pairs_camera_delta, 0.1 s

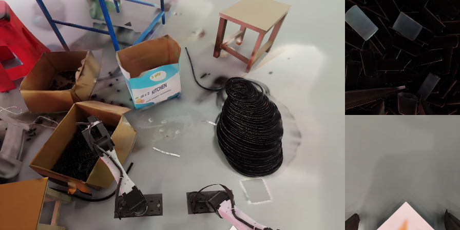R 315 722 891, -1 85 53, -100 -6 7, 92. L -439 176 1252, -6 44 89, 49 -77 41, 37. Camera 1165, -2 -56 -83

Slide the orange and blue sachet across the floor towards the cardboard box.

R: position x=+0 y=+1 z=-2 rotation rx=+0.5 ry=+0.0 rz=+0.5 | L: position x=-1 y=-7 z=-8 rotation rx=+0.1 ry=-0.6 rz=+0.2 grip=+1
